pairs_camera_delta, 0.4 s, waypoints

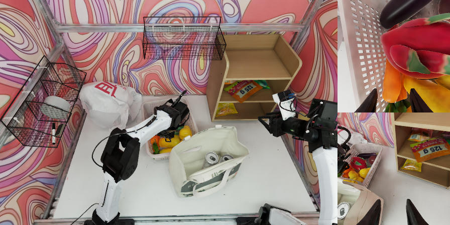R 359 18 706, -40 -25 88, 90 -27 34, 34. L -48 97 922, -34 28 90, 93 23 28, 45. Camera 872, -1 -65 -76

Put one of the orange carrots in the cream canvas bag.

R: position x=+5 y=-25 z=-6 rotation rx=+6.9 ry=+1.8 rz=-1.4 grip=+1 | L: position x=-2 y=+0 z=+4 rotation rx=+1.4 ry=-2.7 rz=-0.5 grip=-1
